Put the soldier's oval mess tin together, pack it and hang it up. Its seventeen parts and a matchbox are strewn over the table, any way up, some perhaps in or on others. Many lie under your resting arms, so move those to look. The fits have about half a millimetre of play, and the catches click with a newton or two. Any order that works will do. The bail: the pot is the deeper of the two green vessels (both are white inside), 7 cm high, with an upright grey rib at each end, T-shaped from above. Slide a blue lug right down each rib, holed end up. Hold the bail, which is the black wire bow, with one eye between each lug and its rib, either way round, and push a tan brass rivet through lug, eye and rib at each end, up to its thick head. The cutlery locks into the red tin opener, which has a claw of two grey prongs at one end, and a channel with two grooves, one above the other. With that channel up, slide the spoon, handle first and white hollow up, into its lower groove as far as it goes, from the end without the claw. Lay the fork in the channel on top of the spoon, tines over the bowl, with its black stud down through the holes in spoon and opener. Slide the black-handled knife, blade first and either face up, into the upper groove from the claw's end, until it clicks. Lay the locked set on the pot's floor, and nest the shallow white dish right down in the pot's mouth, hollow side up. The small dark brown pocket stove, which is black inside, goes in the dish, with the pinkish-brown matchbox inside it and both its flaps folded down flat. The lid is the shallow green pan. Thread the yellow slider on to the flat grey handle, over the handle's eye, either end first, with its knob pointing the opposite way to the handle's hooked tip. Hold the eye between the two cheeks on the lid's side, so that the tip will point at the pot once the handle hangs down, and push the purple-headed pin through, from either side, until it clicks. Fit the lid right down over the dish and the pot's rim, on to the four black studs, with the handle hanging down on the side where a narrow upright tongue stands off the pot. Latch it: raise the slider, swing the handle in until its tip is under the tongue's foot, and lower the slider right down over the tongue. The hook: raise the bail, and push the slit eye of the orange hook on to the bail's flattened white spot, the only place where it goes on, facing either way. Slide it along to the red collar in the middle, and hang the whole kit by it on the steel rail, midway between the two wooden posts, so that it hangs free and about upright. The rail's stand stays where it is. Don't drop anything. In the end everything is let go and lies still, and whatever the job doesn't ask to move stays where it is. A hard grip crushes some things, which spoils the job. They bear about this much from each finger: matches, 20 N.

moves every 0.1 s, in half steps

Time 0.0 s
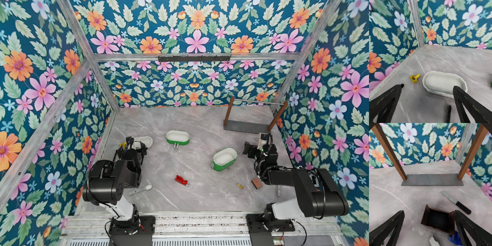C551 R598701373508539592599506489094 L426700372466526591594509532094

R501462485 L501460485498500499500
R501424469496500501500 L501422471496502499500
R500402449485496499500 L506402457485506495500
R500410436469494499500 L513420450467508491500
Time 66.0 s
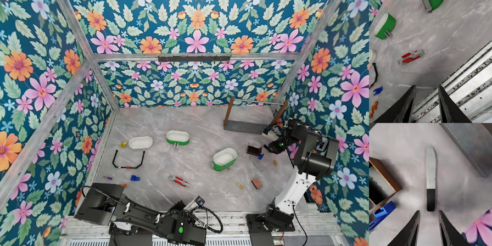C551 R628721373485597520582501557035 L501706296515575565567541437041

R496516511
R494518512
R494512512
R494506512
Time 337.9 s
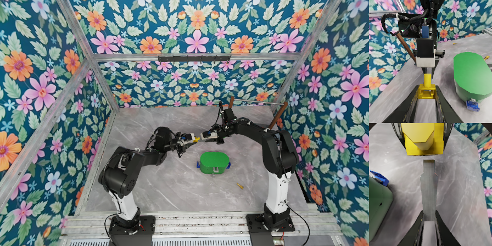C551 R529703379429570507477467592020 L516685369591520535526537411028

L498502500514484499490
L497498507510488500490
L497500507506492499490
L499506502
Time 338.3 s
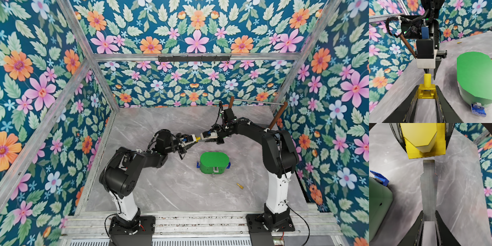C551 R529703379429570507477467592020 L516685369590518540530541414028

L497508503
L493508504
L493506504
L493506504
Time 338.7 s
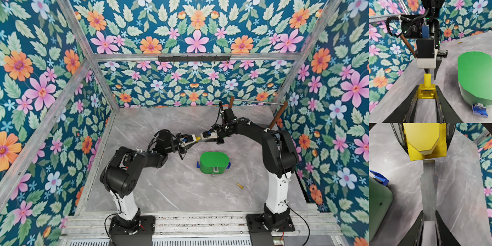C551 R529703379429570507477467592020 L516685370590518541531542414028

L495506505
L495504505
L495504505
L495502505
L496502507
L496502507
L496502509
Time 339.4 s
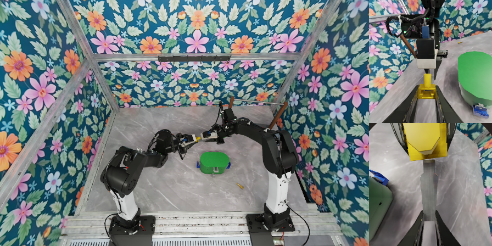C551 R529703379429570507477467592020 L516685370590517540530542414028

L496502509
L496504509
L496506509494500501490
L496508509492502502490
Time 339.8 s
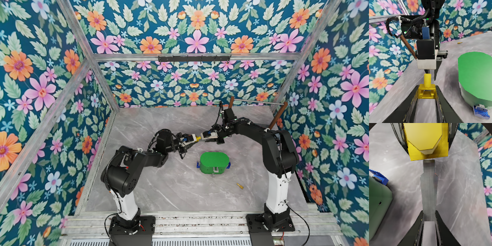C551 R529703379429570507477467592020 L517685370590517539530541414028

L498508509490504502490
R497498497 L497512507486506503490
L495516503484508504490
L494516499482510504490
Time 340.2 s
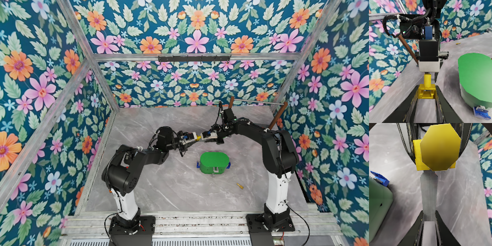C551 R529703379428570506476467592020 L518684371591519536527539412028

R504500501 L493516497482510504490
R504502501 L493516497486508503490
R504500501 L493514496490506502490
L491514496492504502490
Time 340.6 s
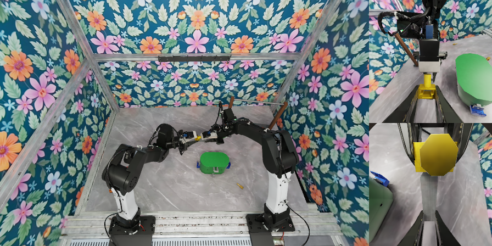C551 R529703379428570506476467592020 L518685371593521532523535409028

L489512498494502501490
L490512500
L490512502
L492512502
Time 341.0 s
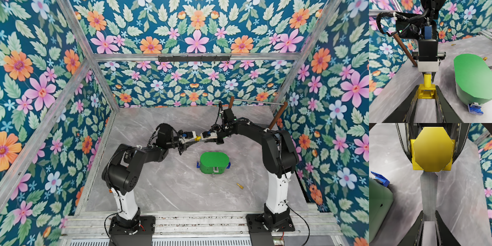C551 R528703378428570506476468592020 L518685371593520529522534408028

L493512504
L495512503497496503490
L495512503497496503490
L495512503497496503490
L495510503
L497510503
L497508503
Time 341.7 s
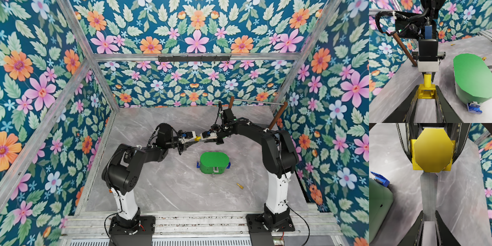C551 R528703378429570506476468591020 L518685371593521529521533408028

L496508501
L497508503
L497508503
L500506500497498505490
L505504497496498507490
L506502499496496509490
L506498499496496509490
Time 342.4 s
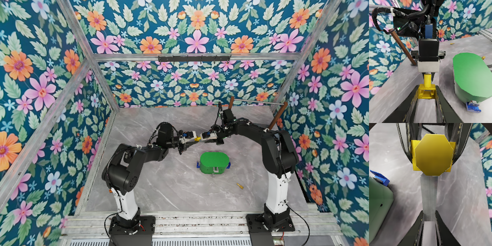C551 R529704378430571506476468592020 L518686371593523528520532407028

R498494500 L505496497498496509490
R496494501 L503494497499496506490
R496494501 L503494497
R496494501 L503494497
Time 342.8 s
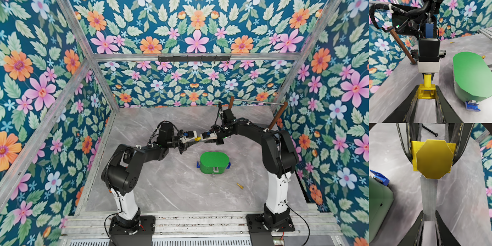C551 R529704378430571506476468592020 L518686371592525528520531407028

R496494501 L503494497
R496494501 L503492497
R496494501 L503492497
R496494501 L503492497
R496494501 L506496499
R498494500 L508498500
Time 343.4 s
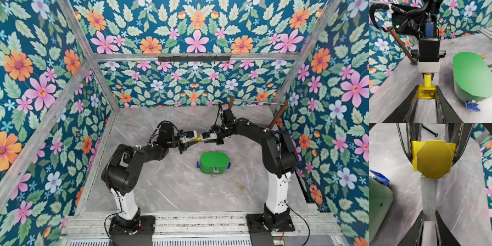C551 R529704378430571506476468592020 L518686371592526528520531407028

R496494501 L508500500
R496496501 L511502502502498500490
R496496499 L511506502
R496496501 L513510503
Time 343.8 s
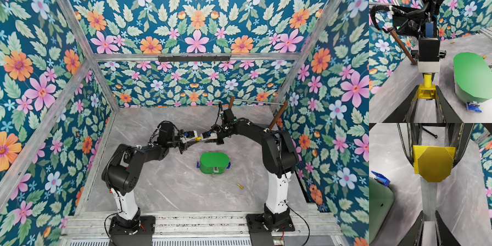C551 R529703378429570506476468592020 L519686371593525529520532407028

L515512503
L515514505
L514516505500498498490
L514516505
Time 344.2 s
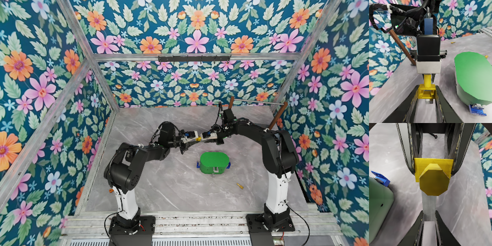C551 R529703378429570506476468592020 L520687372593524529520533408028

L511514502
L510514500
L508514498
L508514498
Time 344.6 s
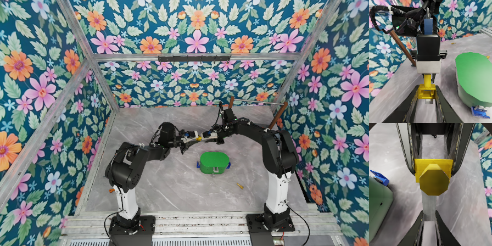C551 R529703379429570506477468592020 L520687372593522529520534408028

L508514498
L508514498
L508514498
L508514498
L501512498
L493508497494496501490
L490504494494496501490
L488500491494498501490
L483498490495498503490
L480494486495498503490
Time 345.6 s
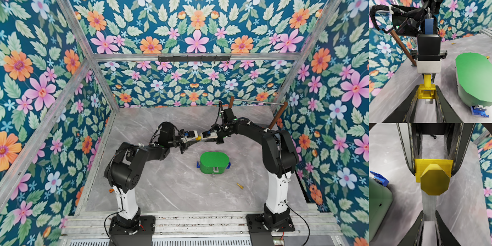C551 R528703379429570507476467591020 L519686372593523529521533408028

R504504499 L480492484
R503506497 L480490484
R508506500 L478486485
R511508502 L478484485
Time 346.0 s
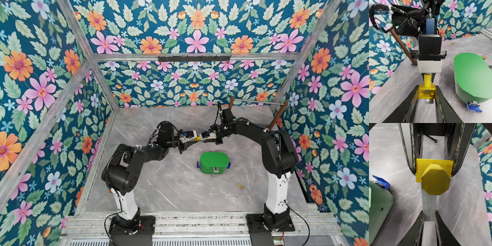C551 R526702378427568505475467591020 L518685371593524529521532407028

R514510505 L480488486
R518512506499504494490 L483490490
R518512508499506494490 L486492491
R520512508501506494490 L486494491
R518512508501506494490 L486494493
R521514510501506494490 L486494493
R521514510501506494490 L486494493
R521514510501506494490 L486494493
R520514508501506494490 L491492490
R521514510500506492490 L495490487
R521514510500506492490 L497488486
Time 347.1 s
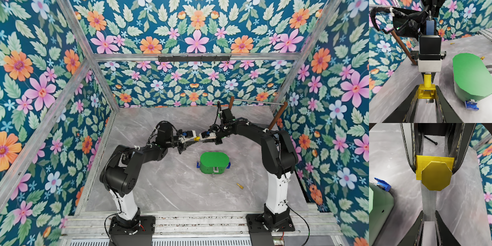C551 R526701377426567504475467591020 L517684370593524529521532407028

R521514510500506492490 L497486486
R521514510500506492490 L499484488
R521514510500506492490 L501482487
R521514510500506492490 L501484487
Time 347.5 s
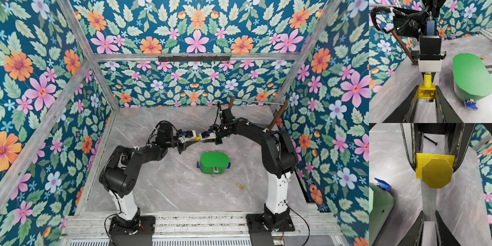C551 R526701377426567504475467591020 L517684370592525529521531407028

R521514510500506492490 L501484487
R521514510500506492490 L501484487
R521514510500506492490 L501484487
R521514510500506492490 L501484487
R521514510500506492490 L501484487
R521514510500506492490 L501484487
R521514510500506492490 L501484487
R521514510500506492490 L495480489
R518514508500506492490 L491476488
R518512508501506494490 L489476488
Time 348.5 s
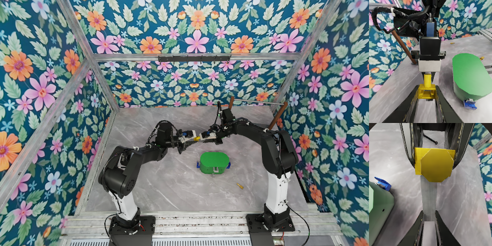C551 R526702377427568504475467591020 L517684370592525529521531407028

R516512509501506494490 L487474487
R512510506 L484472485
R506508501 L483472481
R492506492 L495456477509506494490
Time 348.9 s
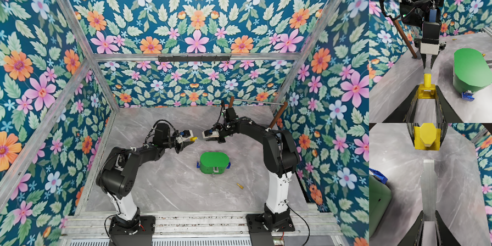C551 R531702380428569508479467592020 L512687370590531532525525407028

R485506487 L509440475516510490490
R484506485 L514436480520510489490
R487504489 L516440482520510489490
R494504493 L516442482518510490490
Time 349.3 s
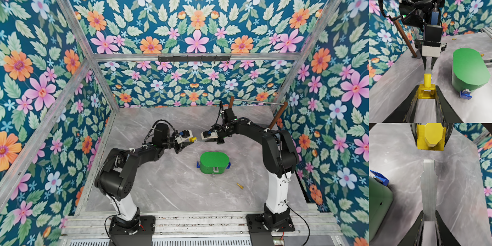C551 R529703379428570507477468592020 L511687370589531532525525407028

L516442482518510490490
L516440482518510490490
L517446484518510490490
L514462489515510492490
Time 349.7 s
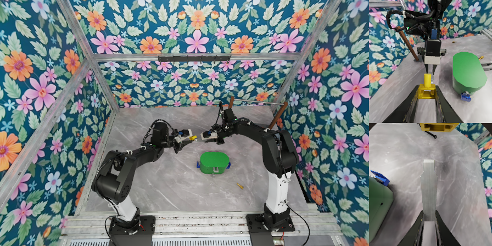C551 R529703379428570506477468592020 L511681369591527533525530408028

L510482491507508494490
L508494492503506497490
L507498494
L503502497
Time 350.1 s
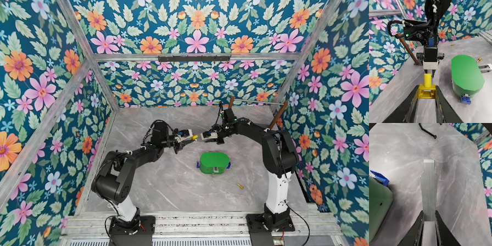C551 R529703379428570506477467592020 L512679368592524531523532408028

hold
L500504502
L500506502
L500506502
L500504502
L500504502
L499504502
L499504502
L499504502
L499504502
L499504502
L500504502
L500504502
L499514502500500498490
L499522504499500494490
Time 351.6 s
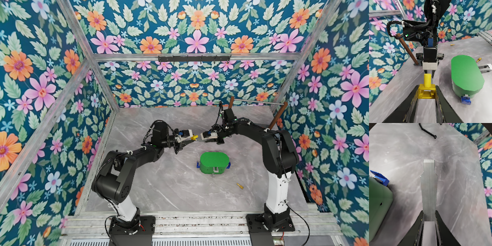C551 R529703379428570506477467592020 L513680368592523531522532408028

L499522504501500494490
L501518504500502492490
L503508503502502491490
L503504503504504489490
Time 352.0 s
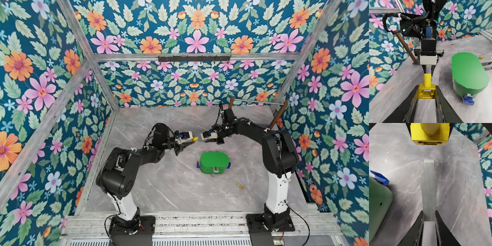C551 R529703379428570507477467592020 L513684369593522531523532408028

L506506501502504491490
L510504498501504494490
L510500498501504494490
L506496499
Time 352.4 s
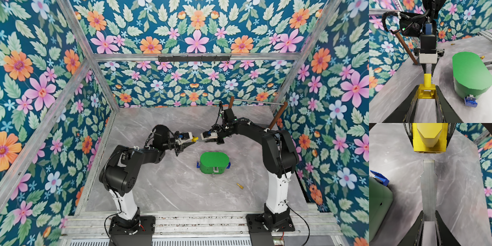C551 R529703379428570507477467592020 L514686370593520530523533408028

L505496497
L505496495
L503496495
L503496495
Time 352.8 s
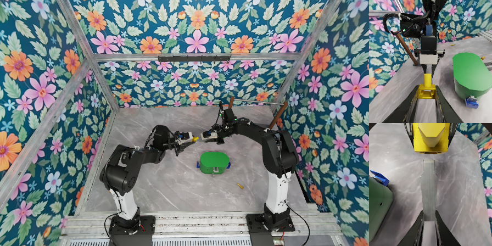C551 R529703379428570507477467592020 L514685370593519530523533408028

L503500495
L501500498
L501502498
hold
